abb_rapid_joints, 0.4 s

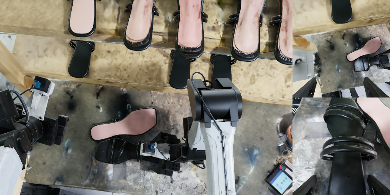R joints 7 164 50 30 -45 -81, 234 -28 16, -1 71 -71, 100 2 0, 84. L joints 24 71 26 -16 20 31, 262 237 299, 55 -11 -82, -20 -98 0, 80. Camera 55 -22 1069, 34 3 -94, 9 -100 0
T_ROB_R: MoveAbsJ [7.1,163.7,50.0,29.8,-44.8,-81.4], vmax, fine, tool0;
T_ROB_R: g_MoveTo 84.3;
T_ROB_L: MoveAbsJ [24.4,70.6,26.0,-16.3,19.8,30.9], vmax, fine, tool0;
T_ROB_L: g_MoveTo 80.0;

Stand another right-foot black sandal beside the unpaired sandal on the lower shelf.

T_ROB_R: MoveAbsJ [7.5,164.2,50.8,31.6,-44.0,-80.0], vmax, fine, tool0;
T_ROB_R: g_MoveTo 44.6;
T_ROB_L: MoveAbsJ [24.4,70.6,25.9,-16.2,19.8,30.9], vmax, fine, tool0;
T_ROB_L: g_MoveTo 80.6;
